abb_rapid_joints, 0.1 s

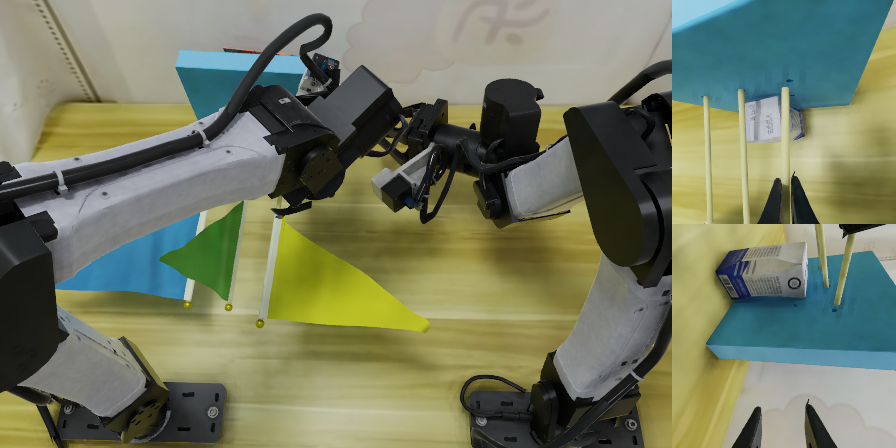R joints 12 108 35 53 -49 -100, 368 -37 96, 43 88 -22, 17 16 97, 27. L joints -47 90 65 -49 -37 -30, 297 79 139, 60 24 -77, -7 -93 -35, 5. Camera -83 -1 720, 44 3 -90, 3 -100 -2
T_ROB_R: MoveAbsJ [12.4,108.2,35.3,52.9,-49.5,-100.5], vmax, fine, tool0;
T_ROB_R: g_MoveTo 26.6;
T_ROB_L: MoveAbsJ [-47.3,90.0,65.1,-48.6,-36.5,-30.2], vmax, fine, tool0;
T_ROB_L: g_MoveTo 5.0;

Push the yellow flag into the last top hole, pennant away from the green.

T_ROB_L: MoveAbsJ [-47.3,90.2,65.3,-48.5,-36.0,-29.9], vmax, fine, tool0;
T_ROB_L: g_MoveTo 0.0;
